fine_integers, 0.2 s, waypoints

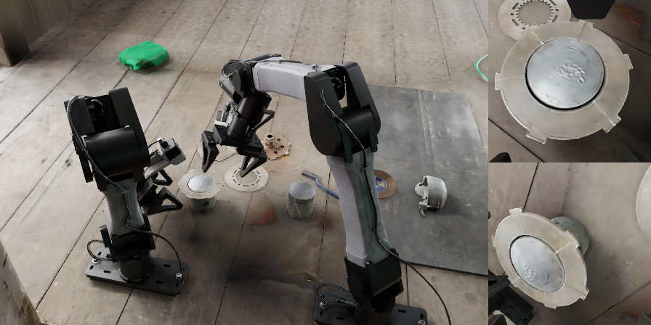R 243 110 95, -25 33 -91, 46 -79 -41, 91. L 183 217 54, 41 -62 -68, -83 -56 1, 81. Camera -506 -101 787, 74 16 -66, 22 -98 0
24253,10996,9538,-26387,-7201,2128,9130,18342,21673,5367,22681,-12043,9928,8079

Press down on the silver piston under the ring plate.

24501,12074,9298,-25923,-6979,2163,9189,18336,21669,5354,22681,-12041,9927,7994
